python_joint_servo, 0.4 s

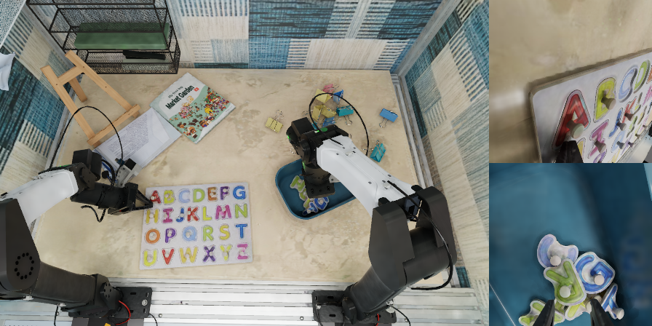R joints 21 105 74 -66 13 106, 291 -234 54, -5 -26 -96, -99 -9 8, 28. L joints 11 97 47 -45 39 9, 249 244 18, 3 -64 -77, 6 -76 64, 0. Camera 47 -41 791, 40 2 -92, 2 -100 -1
right.servo_j([0.361, 1.829, 1.284, -1.156, 0.235, 1.853])
right.gripper.move(0.028)
left.servo_j([0.187, 1.693, 0.812, -0.789, 0.681, 0.161])
left.gripper.move(0.000)

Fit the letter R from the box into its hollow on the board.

right.servo_j([0.352, 1.852, 1.252, -1.082, 0.238, 1.844])
left.servo_j([0.185, 1.705, 0.796, -0.774, 0.614, 0.148])
